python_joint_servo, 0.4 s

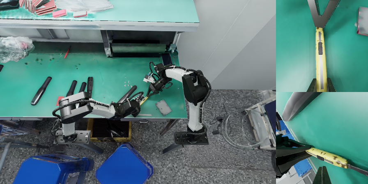R joints 25 121 81 -57 -46 -9, 272 -103 43, -39 62 -69, 34 -59 -73, 0. L joints -69 111 50 16 -18 -17, 208 -41 15, 52 -52 -67, -71 -71 0, 14. Camera -168 -17 951, 45 -2 -89, 0 -100 2
right.servo_j([0.436, 2.111, 1.408, -0.992, -0.807, -0.150])
right.gripper.move(0.000)
left.servo_j([-1.207, 1.934, 0.871, 0.285, -0.311, -0.296])
left.gripper.move(0.014)

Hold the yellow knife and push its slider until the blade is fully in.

right.servo_j([0.442, 2.108, 1.406, -0.965, -0.828, -0.145])
left.gripper.move(0.000)
